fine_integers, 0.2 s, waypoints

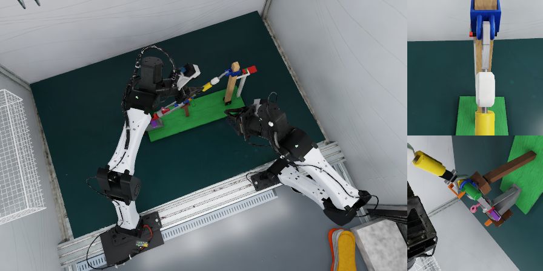R 238 -161 277, 68 53 -51, -58 -4 -81, 31. L 384 -104 279, 2 -92 -40, -100 -1 -2, 44. Camera 9 12 1093, 23 -8 -97, -34 -94 0
23791,-16074,27667,-17241,12351,-3445,3099,38380,-10361,27921,15098,-15151,10098,4399

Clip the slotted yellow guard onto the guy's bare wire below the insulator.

23785,-16067,27646,-17246,12350,-3440,3096,37280,-9090,30866,14741,-15171,10246,4528
